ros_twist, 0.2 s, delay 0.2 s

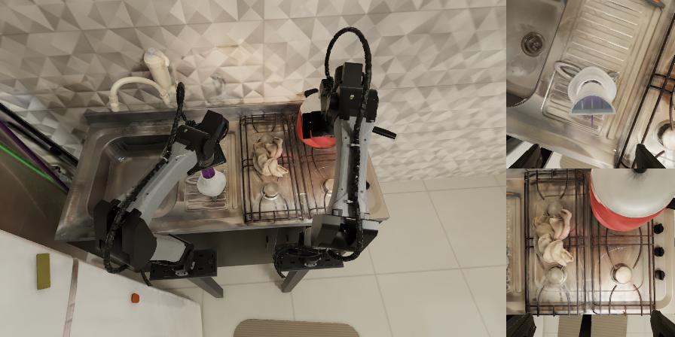R 274 -237 345, 45 2 -89, 1 -100 -2, 93. L 269 112 222, 38 15 -91, 34 -94 -1, 76. Camera -186 -29 945, 50 -1 -86, -6 -100 -2

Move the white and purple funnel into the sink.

right_twist: {linear: {x: 0.000, y: 0.000, z: 0.000}, angular: {x: 0.00, y: 0.00, z: 0.00}}
right_gripper: {position: 0.093}
left_twist: {linear: {x: 0.025, y: -0.003, z: -0.085}, angular: {x: 0.01, y: 0.01, z: 0.00}}
left_gripper: {position: 0.075}
